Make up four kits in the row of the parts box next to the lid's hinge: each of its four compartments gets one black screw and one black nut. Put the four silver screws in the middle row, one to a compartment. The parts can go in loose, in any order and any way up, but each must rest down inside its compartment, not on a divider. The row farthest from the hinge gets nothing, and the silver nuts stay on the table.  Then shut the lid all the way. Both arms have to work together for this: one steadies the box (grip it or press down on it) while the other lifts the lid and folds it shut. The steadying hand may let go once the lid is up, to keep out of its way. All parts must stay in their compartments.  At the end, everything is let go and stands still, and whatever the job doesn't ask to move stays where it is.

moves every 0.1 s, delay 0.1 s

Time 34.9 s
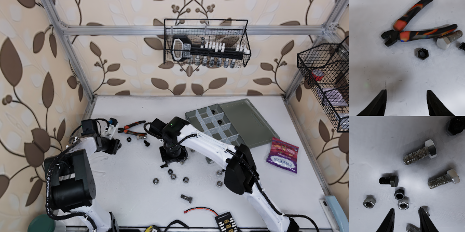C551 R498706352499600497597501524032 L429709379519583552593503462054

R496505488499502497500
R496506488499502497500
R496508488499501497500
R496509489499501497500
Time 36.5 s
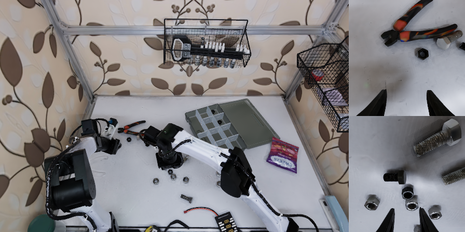C551 R495710348502600496597499522032 L429709379519583552593503462054

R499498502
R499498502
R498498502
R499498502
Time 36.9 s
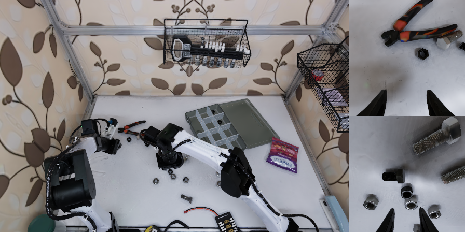C551 R496710347502600495597499522032 L429709379519583552593503462054

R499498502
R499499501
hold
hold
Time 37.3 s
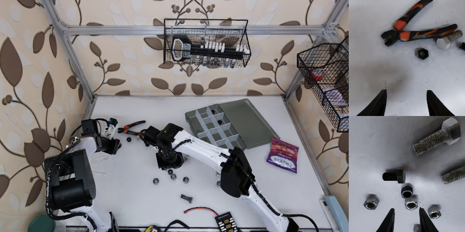C551 R496710347502600495597499522032 L429709379519583552593503462054

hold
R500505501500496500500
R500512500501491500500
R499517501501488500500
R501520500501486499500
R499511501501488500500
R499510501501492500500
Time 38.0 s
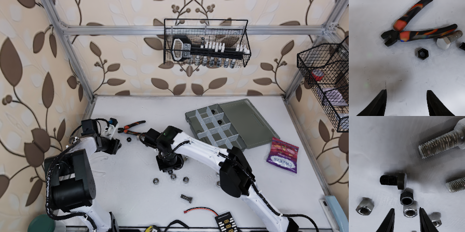C551 R496714347503600495595499531032 L429709379519583552593503462054

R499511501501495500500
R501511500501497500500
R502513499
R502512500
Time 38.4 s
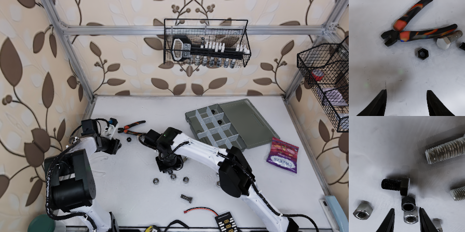C551 R495716347502600496594499535032 L429709379519583552593503462054

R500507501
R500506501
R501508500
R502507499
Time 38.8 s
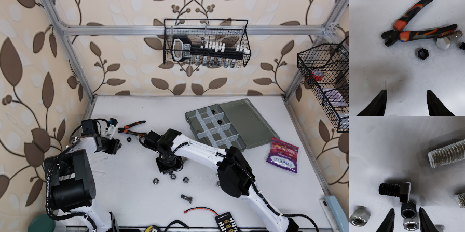C551 R495718348502600496594500535032 L429709379519583552593503462054

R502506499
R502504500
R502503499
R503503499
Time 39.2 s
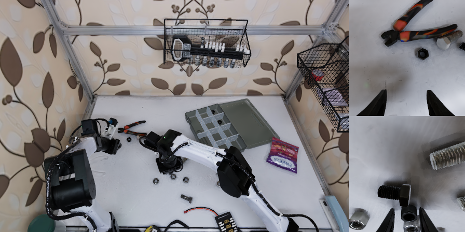C551 R495719348501600496594500535032 L429708379519583552593503462054

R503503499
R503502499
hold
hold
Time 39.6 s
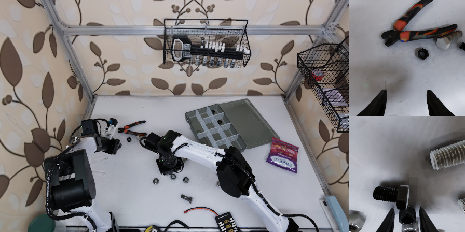C551 R495720347503600496593499536032 L429708379519583552593503462054

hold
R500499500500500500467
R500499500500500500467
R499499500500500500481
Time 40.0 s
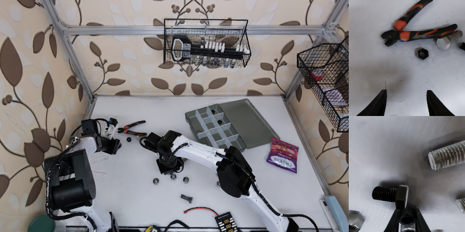C551 R496720348503600497593498536020 L429708379519583552593503462054

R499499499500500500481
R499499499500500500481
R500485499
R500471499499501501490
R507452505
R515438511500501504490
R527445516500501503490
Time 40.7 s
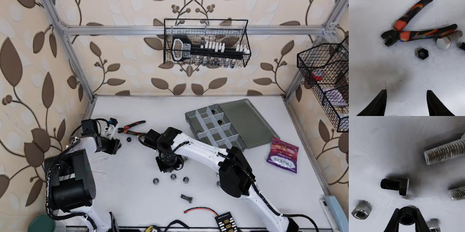C551 R495713348502600498593499536020 L429708379519583552593503462054

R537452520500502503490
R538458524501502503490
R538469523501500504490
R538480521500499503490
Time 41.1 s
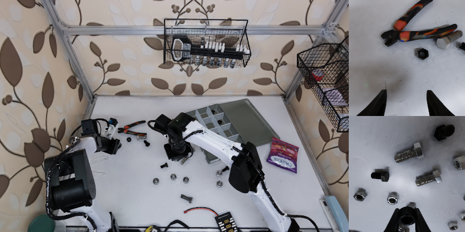C551 R506700357500600499594500534020 L429708379519583552593503462054

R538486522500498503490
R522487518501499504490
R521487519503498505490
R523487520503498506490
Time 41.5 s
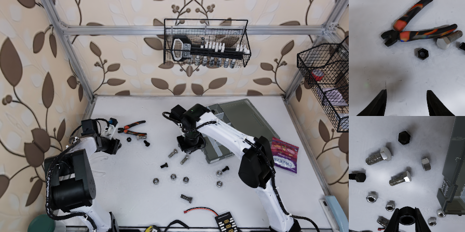C551 R517699362501600498594500533020 L429708379519583552593503462054

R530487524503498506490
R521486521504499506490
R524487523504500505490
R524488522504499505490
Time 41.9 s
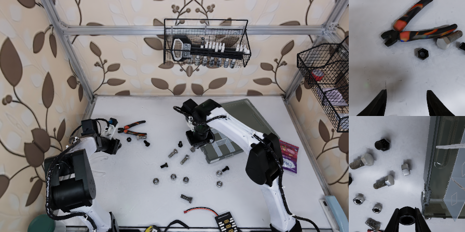C551 R526698369499600499594501533020 L429708379519583552593503462054

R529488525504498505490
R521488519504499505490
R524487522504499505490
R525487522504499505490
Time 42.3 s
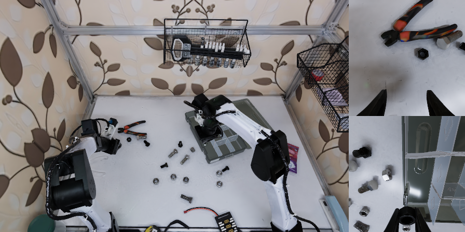C551 R537698376498600501595502532020 L429708379519583552593503462054

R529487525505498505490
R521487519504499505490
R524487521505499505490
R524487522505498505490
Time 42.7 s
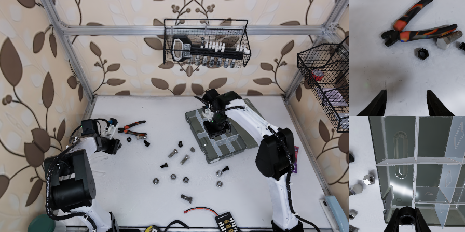C551 R546698382497600502595502532020 L429708379519583552593503462054

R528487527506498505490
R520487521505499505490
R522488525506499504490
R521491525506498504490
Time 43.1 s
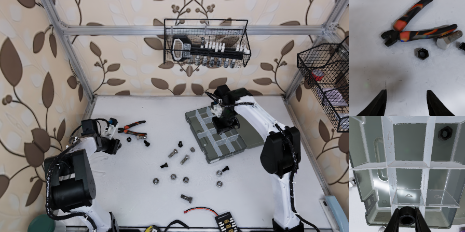C551 R554698387496600504595502532020 L429708379519583552593503462054

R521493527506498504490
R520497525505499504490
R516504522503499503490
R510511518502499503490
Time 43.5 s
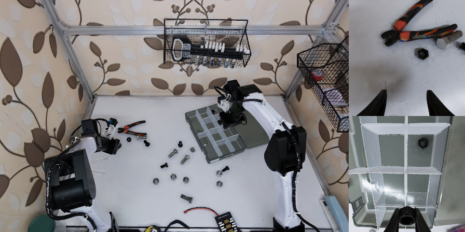C551 R563695393495599509595502533020 L429708379519583552593503462054

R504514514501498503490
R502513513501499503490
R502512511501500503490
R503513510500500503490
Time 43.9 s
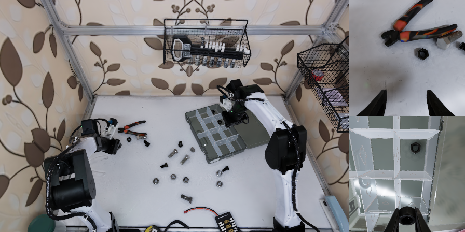C551 R564697395495599510594501534020 L429708379519583552593503462054

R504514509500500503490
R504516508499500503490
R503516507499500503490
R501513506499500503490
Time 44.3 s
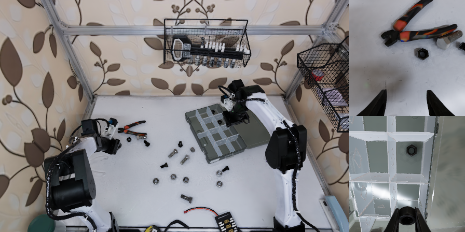C551 R565698397495599511594501534020 L429708379519583552593503462054

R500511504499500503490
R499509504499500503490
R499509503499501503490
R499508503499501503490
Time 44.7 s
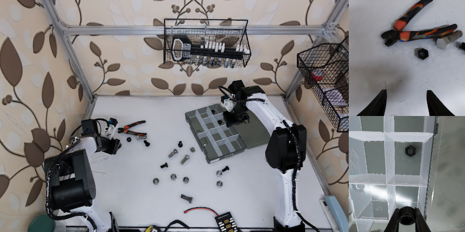C551 R566699398494599512594501535020 L429708379519583552593503462054

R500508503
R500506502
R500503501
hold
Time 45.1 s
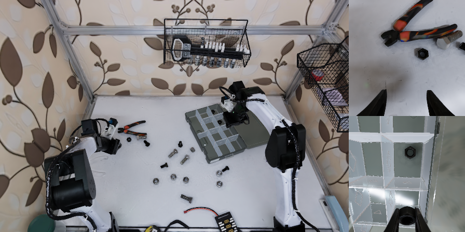C551 R566702398492599511594504534020 L429708379519583552593503462054

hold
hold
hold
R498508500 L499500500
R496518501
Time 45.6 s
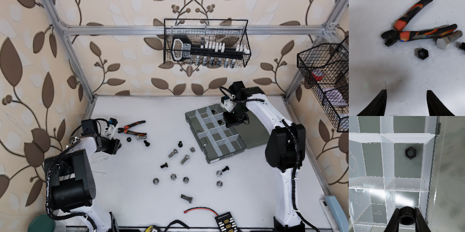C551 R566702398492599511594504534020 L429708379519583552593503462054

R494527502
R493529505 L499499500
R494526507
R495522507
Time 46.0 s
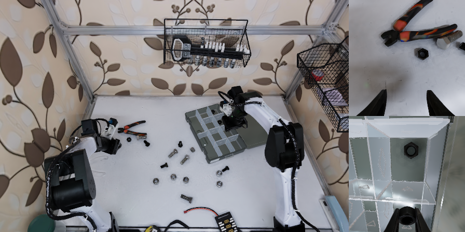C551 R566711398492599509594504534020 L429708379519583552593503462054

R495513506
R496507505
R496502504502500500514
R497502502501500500508
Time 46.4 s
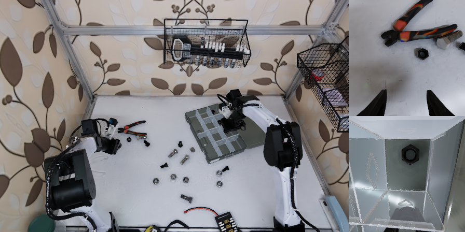C551 R565714399492599510594504534020 L429708379519583552593503462054

R497502500500500500506
R497502499
R497502498
R497502499
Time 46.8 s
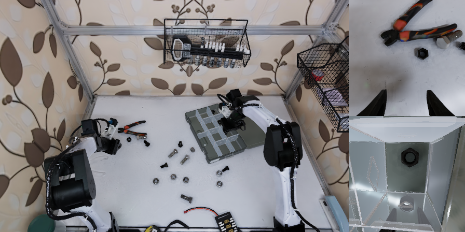C551 R565714400492599511594504534027 L429709379519584552593503462054

R497502499
R497488498
R498473498
R498457498
R498446500501499500500
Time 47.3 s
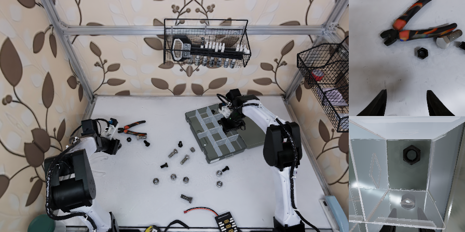C551 R565712400492599510594504534027 L429709379519584552593503462054

R499445496
R493454482499495499500
R488465468497492498500
R484471460497489498500
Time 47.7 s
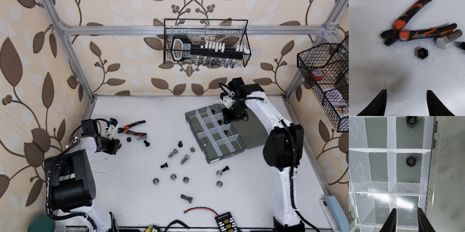C551 R563699400491599512594504535027 L429709379519583552593503462054

R481470458500488499514
R480470459504488500514
R480475460505488500508
R478482464506488500500
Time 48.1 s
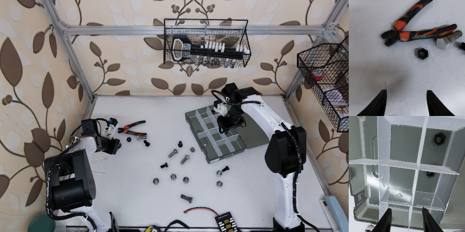C551 R557697386493600505590505544040 L429708379519583552593503462054

R477486467507488501500
R477488468507488501500
R478487469507488501500
R477486470508488501500
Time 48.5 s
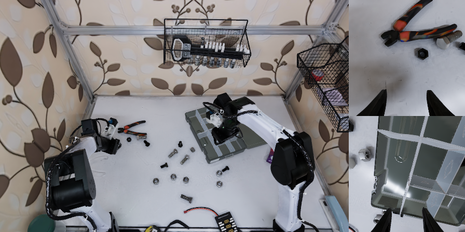C551 R549698372492600503584505554041 L429708379519583552593503462054

R477487469508489501500
R478489468508489501500
R479489469507490501500
R479490470507490501500
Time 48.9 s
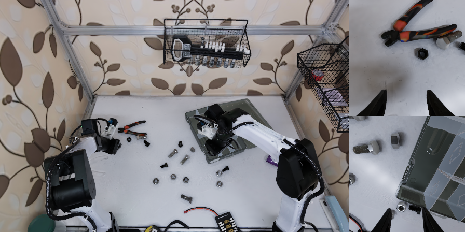C551 R541699359492600503576504565041 L429708379519583552593503462054

R487488482507494501500
R487489481507494501500
R486490479507494501500
R482492471506493501500
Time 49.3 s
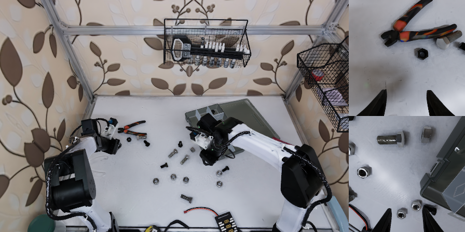C551 R534700348491600504568503573041 L429708379519583552592503462054

R486490479506495501500
R486491480506495502500
R485492480506495502500
R482495473506493501500
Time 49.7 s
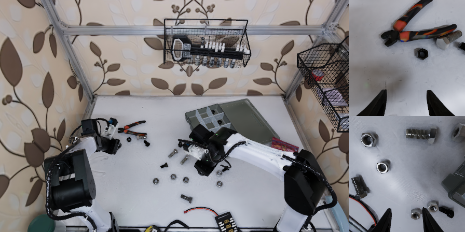C551 R529702339491600504562503578041 L429708379519583552592503462054

R485493480506495502500
R485495481506495502500
R484497481506495503500
R480499475506493503500
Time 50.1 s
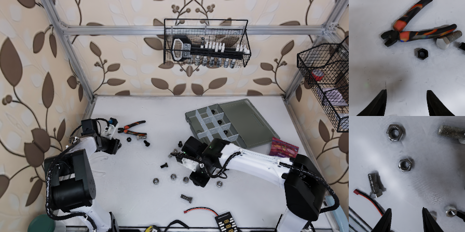C551 R524704330491600503555502583041 L429708379519583552592503462054

R484496481505495503500
R483500485505495503500
R483505488506496503500
R482511486505495502500
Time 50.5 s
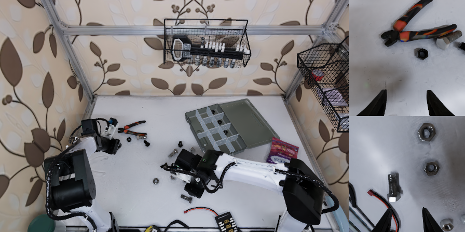C551 R518707321490599504548501588041 L429708379519583552592503462054

R484512487504495501500
R488514496504498501500
R492515503504500501500
R494514505504501501500
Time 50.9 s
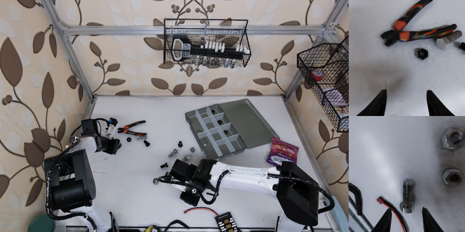C551 R514711316489599504543501590041 L429708379519583552592503462054

R494512505503501501500
R494509505503501501500
R495507505503500501500
R496507505503500501500
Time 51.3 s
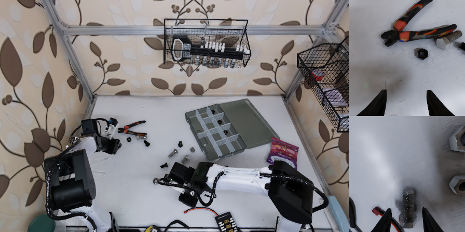C551 R512716316489599505544500590041 L429708379519583552592503462054

R497507504503500501500
R497507503503500500500
R497504503503500500500
R498501503503500500500
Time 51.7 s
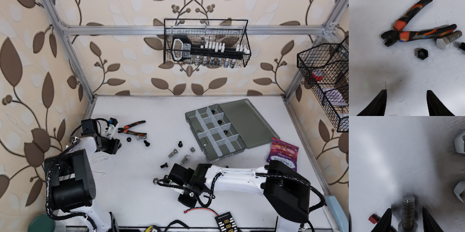C551 R512719316489599505543500590041 L429708379519583552592503462054

R499499504503501500500
R500498504503501500500
R500499504
R500499504
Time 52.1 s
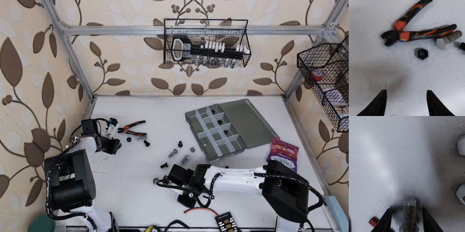C551 R511719317488599505544500590041 L429708379519583552592503462054

R500499503
R500499502
hold
hold
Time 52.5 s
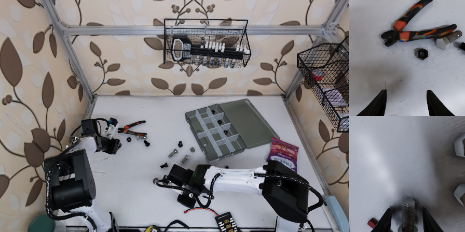C551 R511719317489599507544499590041 L429708379519583552592503462054

hold
R500499500500500501460
R500499500500500501460
R500499500500500500482
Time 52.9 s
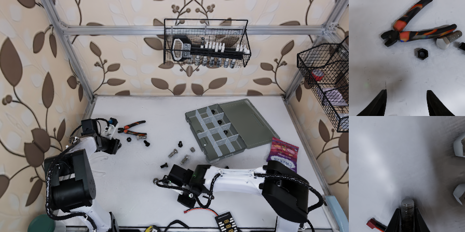C551 R511719317489599507544498590016 L429708379519583552592503462054

R500499500500500500486
R500499500500500500486
R500499500500500500486
R500485500
R500471499500501500490
R503451507501505503490
R502432517502510506490
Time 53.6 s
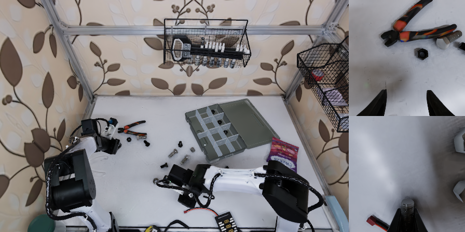C551 R513717317491599506545498589015 L429708379519583552592503462054

R505428536504513509490
R511435550505515509490
R517457553504514506490
R518473548503511504490
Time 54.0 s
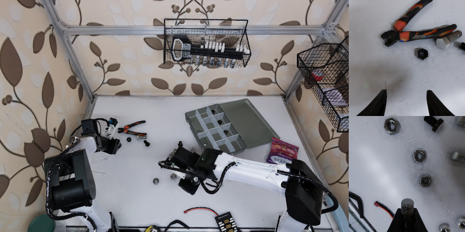C551 R513700328484598512555499583015 L429708379519583552592503462054

R514478544503508504490
R506481531503504504490
R503484533503504505490
R503489536503504504490
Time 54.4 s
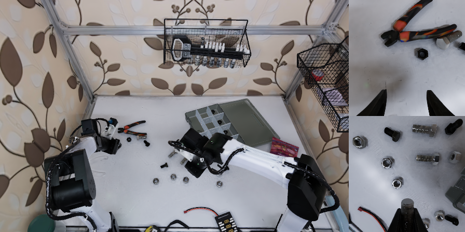C551 R519695341483597517566498575015 L429708379519583552592503462054

R505491545504505505490
R503492537503504505490
R502490538504504505490
R499488541505504506490
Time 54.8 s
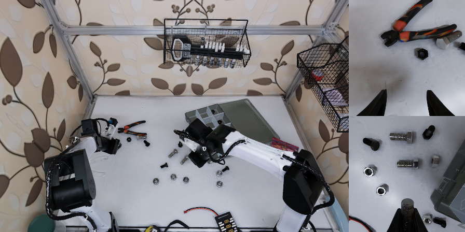C551 R523695351484597519571498570015 L429708379519583552592503462054

R500487549506505507490
R500489539505504507490
R502489540505504506490
R500488542506504507490
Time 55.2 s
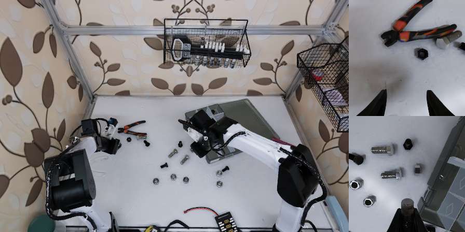C551 R526695361484596522576498565015 L429708379519583552592503462054

R500488550507505507490
R500489540506503506490
R502488542506504506490
R501487544507504506490
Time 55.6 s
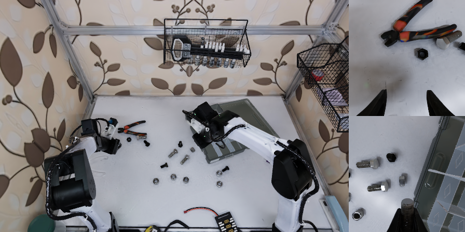C551 R528695372483595526580498560015 L429708379519583552592503462054

R502486552507506507490
R502488541506504506490
R503489542507504506490
R503488543507505506490
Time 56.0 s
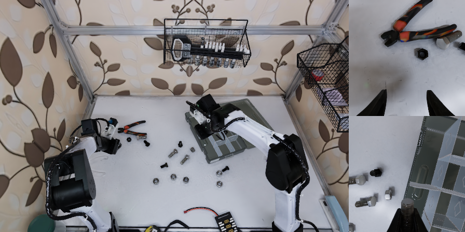C551 R530695383483594530584498554015 L429708379519583552592503462054

R504486552508506507490
R503487543507505506490
R506488542507505506490
R505488544507506506490
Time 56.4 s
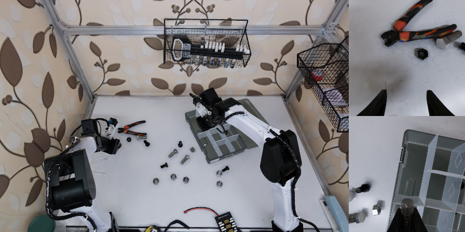C551 R533695395483592535588498548015 L429708379519583552592503462054

R505488552508507506490
R505489540506506505490
R509492539506507504490
R509492537505507504490
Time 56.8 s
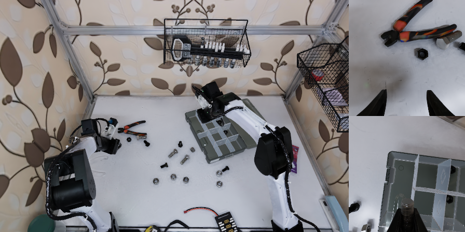C551 R535695407483590540590499543015 L429708379519583552592503462054

R508491542507507504490
R510493539506507504490
R511498531505506503490
R508500524504505502490
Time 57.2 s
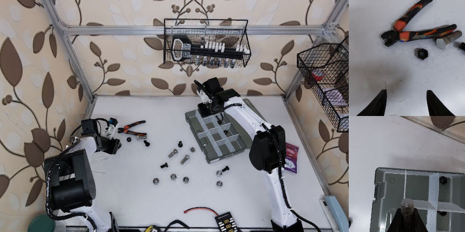C551 R536695416482588544592500538015 L429708379519583552592503462054

R506500520504503502490
R504498519504503502490
R504496519505503502490
R505494519505503502490
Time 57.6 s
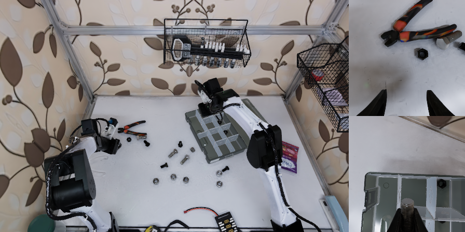C551 R537699419484589543593500536015 L429708379519583552592503462054

R506494518505502502490
R506494519506502502490
R505494518505502502490
R504492517506502502490
